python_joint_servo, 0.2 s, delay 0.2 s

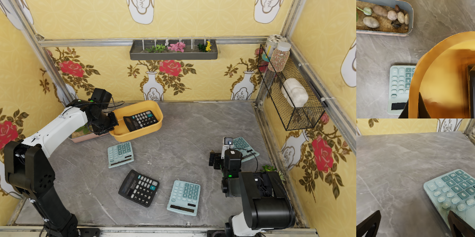R joints 2 84 14 41 1 3, 345 -297 62, 88 1 -48, -1 -100 -4, 93. L joints -15 103 91 -57 -5 -39, 408 212 167, 38 -1 -93, 39 -91 16, 5. Camera -149 -120 859, 67 3 -75, 2 -100 -3
right.servo_j([0.032, 1.468, 0.250, 0.711, 0.018, 0.057])
right.gripper.move(0.093)
left.servo_j([-0.263, 1.803, 1.585, -0.988, -0.087, -0.673])
left.gripper.move(0.005)

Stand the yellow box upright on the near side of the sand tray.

left.servo_j([-0.202, 1.639, 1.344, -0.958, -0.145, -0.779])
left.gripper.move(0.000)
